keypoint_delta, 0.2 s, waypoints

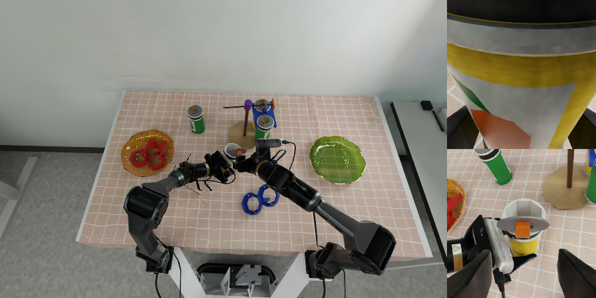R 69 755 383, -31 71 63, 95 25 19, 54. L 3 953 447, 64 66 39, 54 -4 -84, 67. Camera 1034, -1 87 49, 100 1 0

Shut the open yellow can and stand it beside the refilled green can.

R500500500495498500504501501 L500500497475503534520499466
